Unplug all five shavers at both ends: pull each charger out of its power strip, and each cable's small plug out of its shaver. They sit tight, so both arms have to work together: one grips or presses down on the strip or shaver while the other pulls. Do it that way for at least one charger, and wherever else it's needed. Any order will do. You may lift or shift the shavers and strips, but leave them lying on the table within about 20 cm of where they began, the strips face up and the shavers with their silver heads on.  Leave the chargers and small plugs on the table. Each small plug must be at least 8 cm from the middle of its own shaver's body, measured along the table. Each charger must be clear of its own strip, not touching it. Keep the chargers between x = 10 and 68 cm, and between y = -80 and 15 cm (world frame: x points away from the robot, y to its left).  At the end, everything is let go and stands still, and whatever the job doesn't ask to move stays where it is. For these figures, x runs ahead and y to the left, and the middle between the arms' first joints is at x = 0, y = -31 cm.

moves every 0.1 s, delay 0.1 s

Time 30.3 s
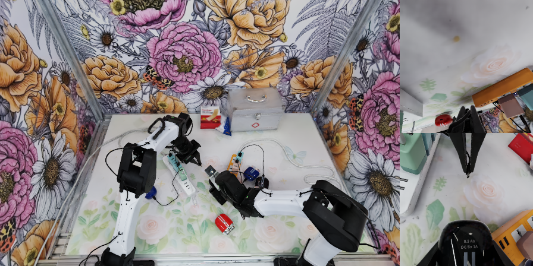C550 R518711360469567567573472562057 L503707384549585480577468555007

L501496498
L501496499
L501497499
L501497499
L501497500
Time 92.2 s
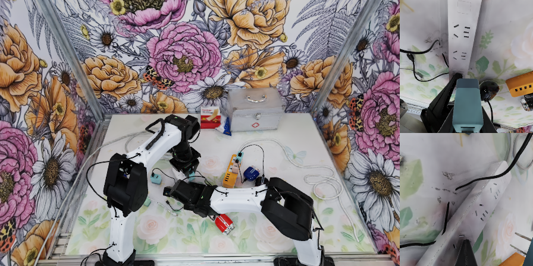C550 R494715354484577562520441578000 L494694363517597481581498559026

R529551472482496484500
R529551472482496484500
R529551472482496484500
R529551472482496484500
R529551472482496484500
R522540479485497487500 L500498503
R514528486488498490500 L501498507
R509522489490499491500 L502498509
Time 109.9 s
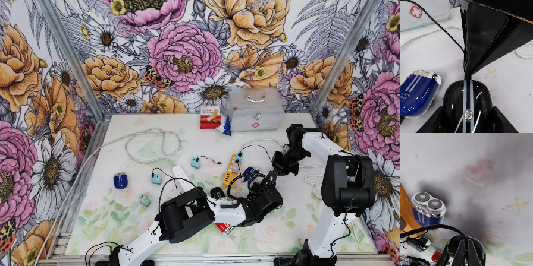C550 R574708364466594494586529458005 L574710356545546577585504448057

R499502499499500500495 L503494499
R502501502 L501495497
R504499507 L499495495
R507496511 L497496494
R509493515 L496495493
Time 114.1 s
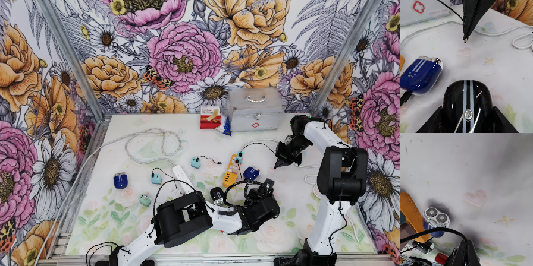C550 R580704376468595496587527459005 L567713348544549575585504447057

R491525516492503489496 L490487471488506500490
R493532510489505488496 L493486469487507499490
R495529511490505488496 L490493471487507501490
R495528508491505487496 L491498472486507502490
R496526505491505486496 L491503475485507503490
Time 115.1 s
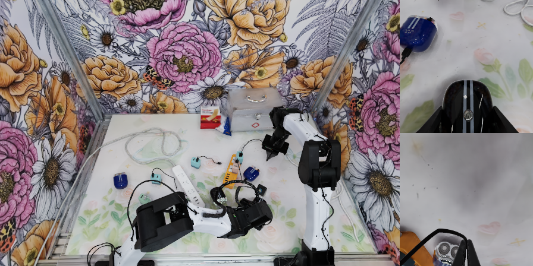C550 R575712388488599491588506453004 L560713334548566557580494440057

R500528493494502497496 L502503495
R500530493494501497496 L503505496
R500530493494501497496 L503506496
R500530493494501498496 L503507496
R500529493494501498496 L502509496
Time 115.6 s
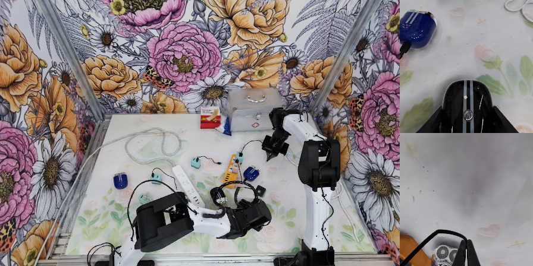C550 R576714388489599491588506453004 L560713334549566557580493440057

R499528493494501498524 L502509496498502500516
R498526493494501498524 L501509496498502501516
R498525492494501498517 L501509496498501501515
R499524492494501498500 L500511495497502502500
R499524491493501498500 L500511495497502502500
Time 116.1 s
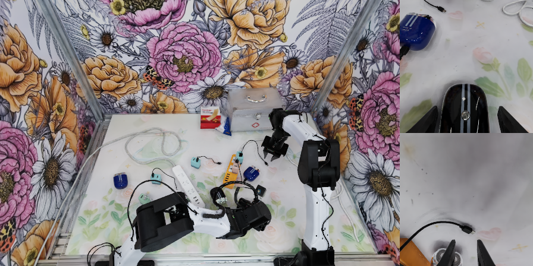C550 R576715388489599491588506452027 L561713334550565557579492440072

R500521493494501498500 L499511495498501502500
R499512496497500498500 L499510496498501502500
R499503498 L499507497
L499504498
L499502499
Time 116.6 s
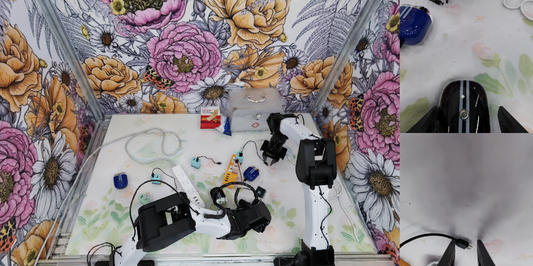C550 R576720386490599486587502451027 L561715333550566555579491439072

L499502499
L499502499
L499501499
L498501500
L498501500
L498501501
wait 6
R499488500 L500491501
R500477501 L500483500
R500462502 L501470500
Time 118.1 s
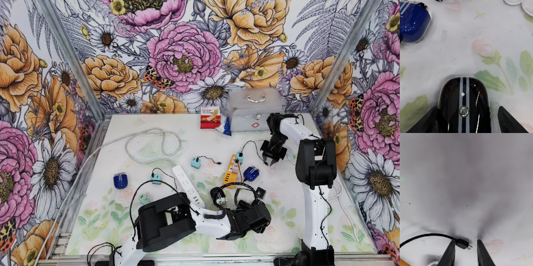C550 R576720386491599486587501451027 L560716333549568555579493439072

R501449503 L503455501
R493454495500504505500 L502443512505504500500
R485466483498509509500 L500437522508508503500
R484478479497509510500 L499448520508509503500
R477479478499510512540 L492457528509510506460
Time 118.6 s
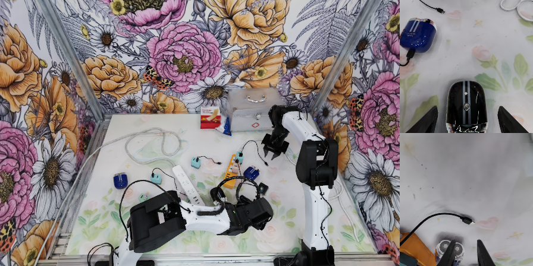C550 R574711385487598485584503446027 L559705336548569555576498436072

R471480481503511513540 L489463530509511508460
R467482481504511514525 L489462532510512509474
R474482492506509511505 L495461524509510504495
R476483499507508510500 L498460520508510502500
R479485500507507510500 L499463516507509501500
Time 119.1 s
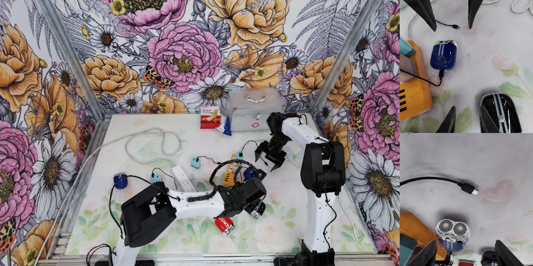C550 R566709377476596485577510437071 L553702345544571555569512429029

R480487496506507509500 L499464518507508501500
R481485497506506509500 L498464519507507500500
R483483500506505508500 L500464517507506499500
R485483502506504507500 L501464514506506498500
R486484501505503507500 L502465512506505497500
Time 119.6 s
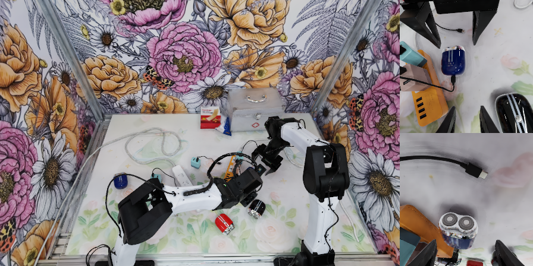C550 R560710373470595488572514432071 L550700350543572554563519425029

R487485500505503507500 L502465512505505497500
R488485499505503506500 L502465512505504496500
R488484500505503506500 L503464512506504496500
R490483502505502506500 L503466510505503495500
R492482504505501505500 L504467507505502495500
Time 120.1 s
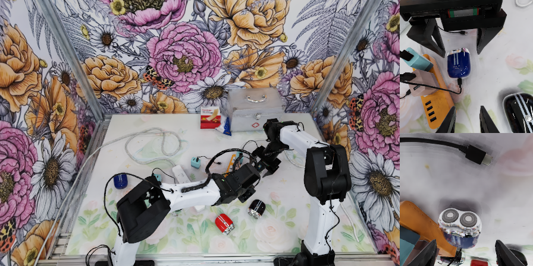C550 R557711372467594489569516430071 L549699353542573554559523423029

R494483504505500505500 L505467506504502494500
R494483503505500504500 L506467506504501494500
R494483503505500504500 L506467506504501494500
R495483502505500504500 L506467506504501493500
R496485502504500503500 L505472506504501494500
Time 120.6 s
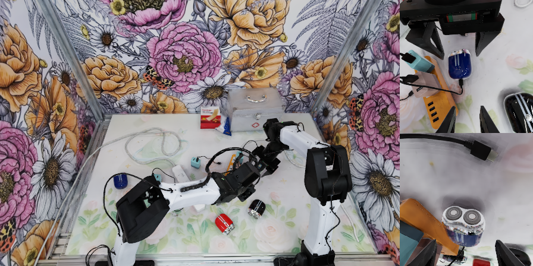C550 R557708373465593492568520430071 L550694354545571555559522423029

R497491501502500502500 L503482504503501496500
R498498501 L502494502
L501502500
L501503500
L501503500
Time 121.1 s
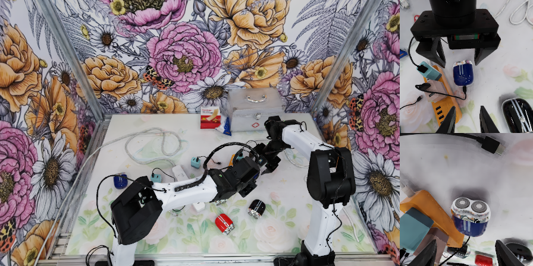C550 R556706373463593494568522430071 L550690354547568556559522423029

L500503500
L500504500
L500505500
L499505499
L499505499
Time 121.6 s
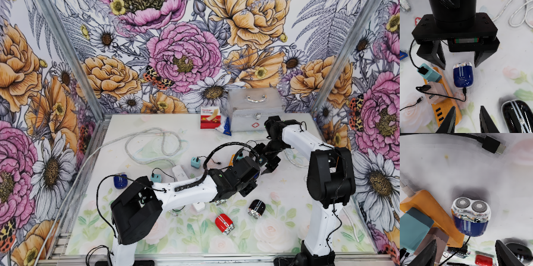C550 R556706373463593494568523430071 L551689355548567556559522423029

R501502500 L499505499
R501503499 L499505499
R501503499 L499505499
R501502499 L499505499
L499504499
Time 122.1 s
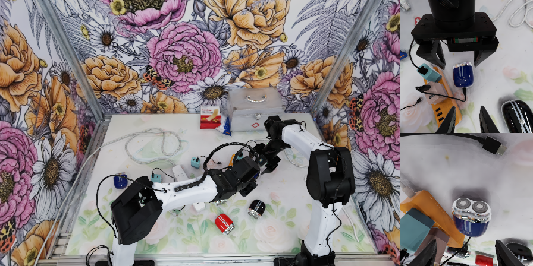C550 R556706373463593493568522430071 L550689355548568556559522423029

L499503500
L500503500
L500503500
L500502500
R498512499503500500500 L500502500
R496522498505501500500 L500502500
R494530497505501500500 L500502500
R493527501507501500500 L500502500
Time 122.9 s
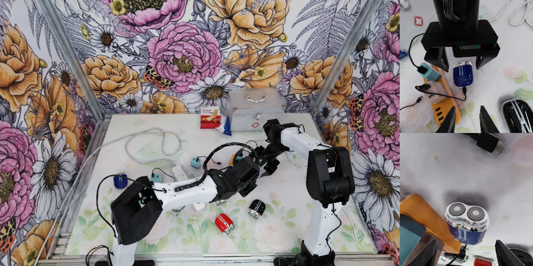C550 R555713370464593491568520429071 L550690354548568556559522423029

R494519509509501501500
R495516510508501501500
R497511510507501500500
R498510507505501500500
R498509504503500500500
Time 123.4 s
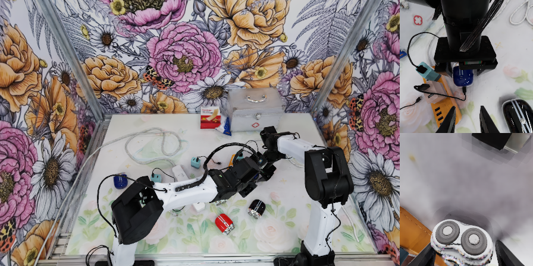C550 R554718371463593496567524429071 L550690354547568556559522423029

R498508503503500500500
R498508503503499500460
R498508503503499500460
R499507501502499500460
R499507500502500499460
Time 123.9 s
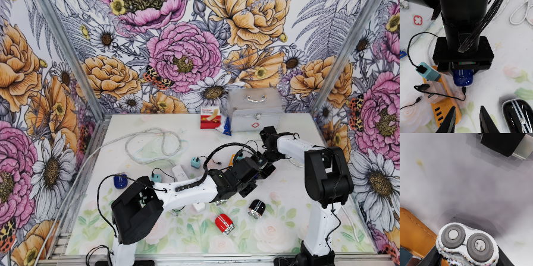C550 R553718372463593498567525430055 L550690354547568556559522423029

R500507499501500499460
R500501499
R499495498
R506488499501502504490 L504506505499500500500
R511482502502504507490 L507511510
R513479502502505508490 L508511511498500499500
R515476502502505509490 L509508513
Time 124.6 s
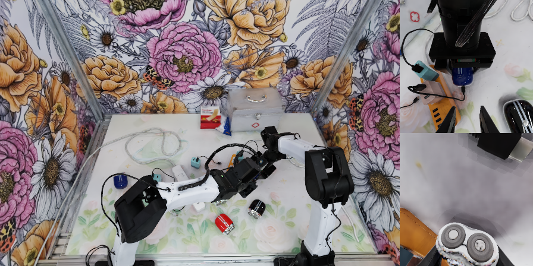C550 R555718373460592499564526428055 L551695356545571554559522422029

R512475501503503509490 L510501513500500496500
R508475500503501509490 L512497512501501495500
R505475500503501508490 L512496511501501495500
R504476500504501508490 L511496511501501495500
R504475501504501507490 L511495511501501495500
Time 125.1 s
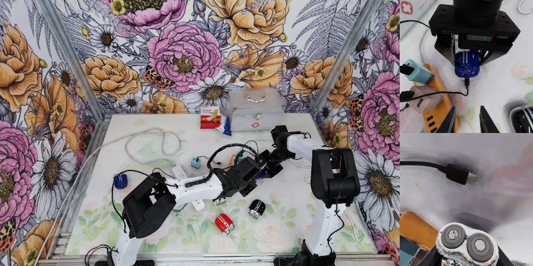C550 R560715373455589499558529424055 L552699358545572553559521422029

R505475502505501507490 L510496510501501496500
R505475502505501507490 L510496510501500496500
R503477502505500506490 L509494508502501496500
R500479502505499506490 L508492506502501496500
R498480502505499505490 L506491506502500496500
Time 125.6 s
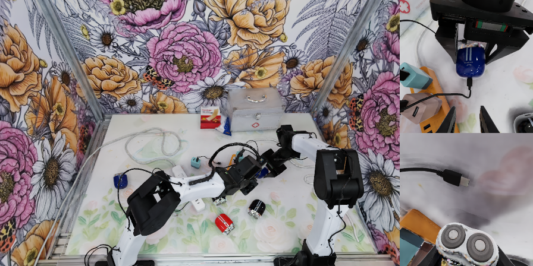C550 R562713373452588500556531423055 L554701360545572552559520422029

R498481502505499505490 L506491506502500496500
R499481503505500504490 L506491506502500496500
R499481503505500504490 L506491505502500496500
R499483502504500503490 L505492505502500497500
R499489502503499502490 L503495503
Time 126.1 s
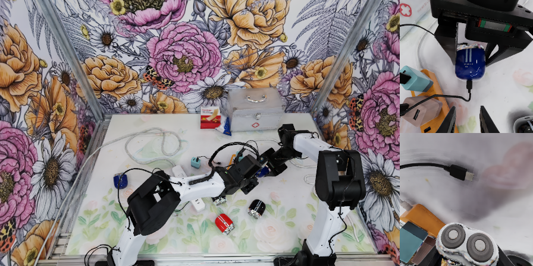C550 R562709373450586503555535424055 L555699361547570554560519422029

R499496501 L502497501
hold
hold
R500500502
R500500502
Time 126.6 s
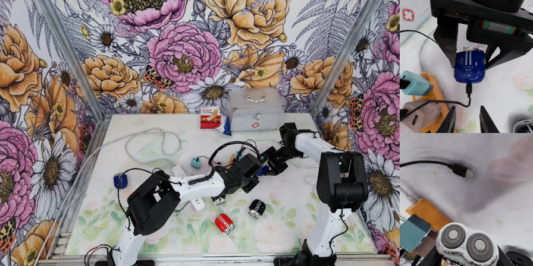C550 R561708373449586503556536425055 L555699362548569554560519422029

R500500502
R500500502
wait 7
R500502500
hold
hold
L503508504
L507515508500501500500
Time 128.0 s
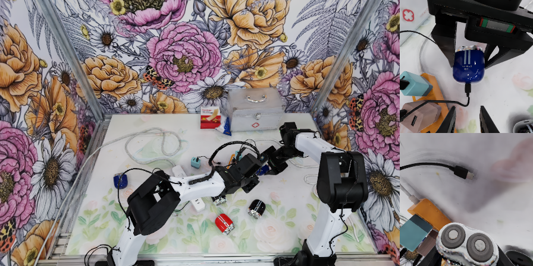C550 R561708374449586504555537425055 L556699362548569554560519422029

L510519511
L510519513
L510513512
L510508512501501498500
R498500498 L509504509502501497500
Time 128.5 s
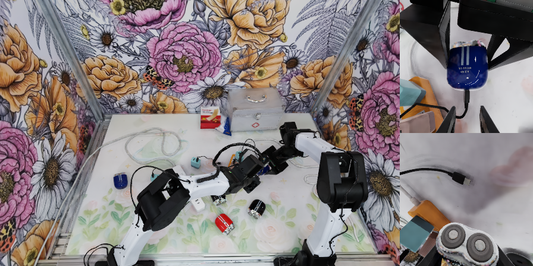C550 R563709375451587506556537425055 L559706365546571553559520422029

R497499496498500502490 L507504507501501497500
R496499494497500502490 L505502505501501497500
R495499494497500502490 L505501505501501497500
R496499494497500502490 L505500505501501497500
R496499494497500502490 L505500505501501497500
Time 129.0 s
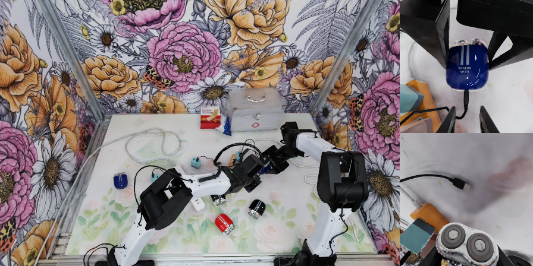C550 R563709375451587506555537425055 L559707366547571553559520422029

R496499494498499502490 L504500504501500497472
R496499495498499502490 L504500504501500497472
R496499497 L506499501501501497489
R496500495 L505500502501501498495
R497500495 L505500502502500498495
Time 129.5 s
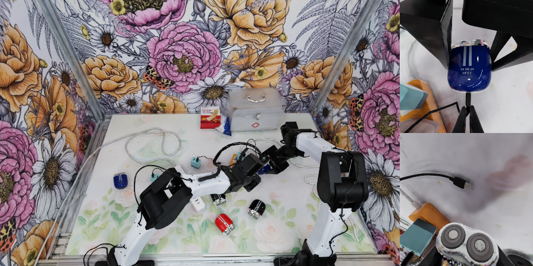C550 R563709375451587506555536425055 L559707367547571553559520421006

R497500495 L505500502501500498495
R501500499 L502499500
R505501502 L499499497
R510502506 L496499495
R514502509 L493498493
R517502511 L490498490
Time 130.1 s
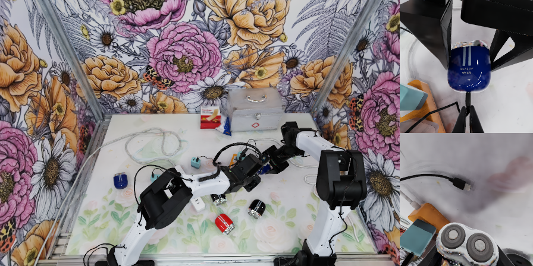C550 R563709375448585502555536424055 L559707367548569554559520422006

R520500514 L487497488
R521500514503501497490 L488497489
R525502517505502495490 L487499488
R528504520506502494490 L486502487498500503495
R530505521506503493490 L484503486498500504495
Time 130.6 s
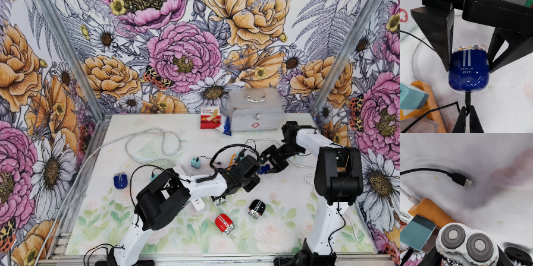C550 R562708375443582497554535424055 L559705366552566555559519422006

R530506522507503492490 L484504487497500504495
R533507525509503490490 L482506486497500505495
R536507527510503489490 L482506485497500506495
R539508529510503489490 L481507484496500506495
R540509530511504488490 L480508485496500507495
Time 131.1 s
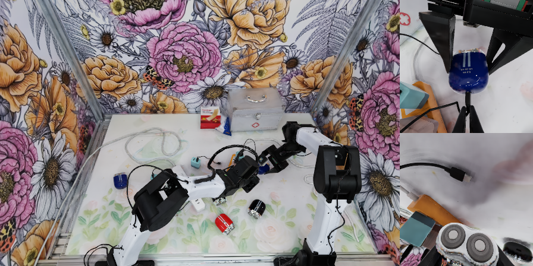C550 R562707374439579493554535423055 L558704366554563556560518422006

R540510530511504487490 L480509485496499507495
R540510530513504486490 L481511485495499508496
R540510531513504486490 L481511486495499508496
R540511531513504485490 L480511486495499509496
R540511531513504485490 L480511486495499509496
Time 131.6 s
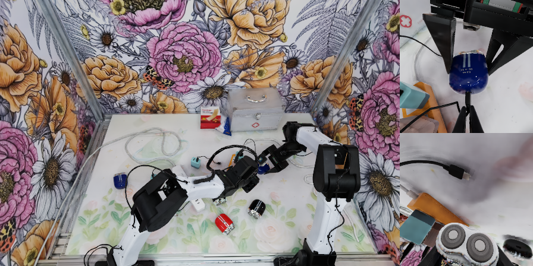C550 R562706374438578492553534423055 L558703365554562556560518422005

R541511531513504485490 L480511486495499509496
R540511531513504485490 L480512487495499509496
R540511531513504486490 L480512486495499509496
R543511533513504486490 L479511485495499509496
R546512535513504485490 L478511485495499509496
R547512536513505485490 L477512485495499509496
R549512537514505485490 L477513484495499509496
R551513538515505484490 L476513483494499510496
R553513540515505484490 L475514483494499510496
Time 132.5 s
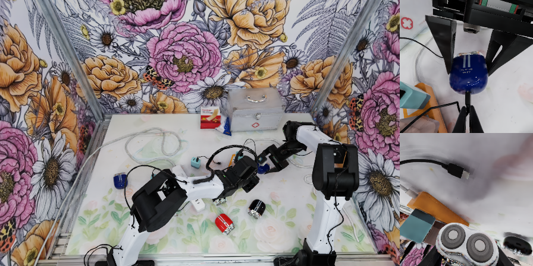C550 R562706374436576489553533422055 L559702365556561557560518422005

R553514540516505483490 L475514483494499510496
R552515539516505483490 L475514483494499510496
R550514537516504483490 L476515484494499511496
R535513524511502485490 L486503490497499506496
R526513518508500487490 L490497492499499503496
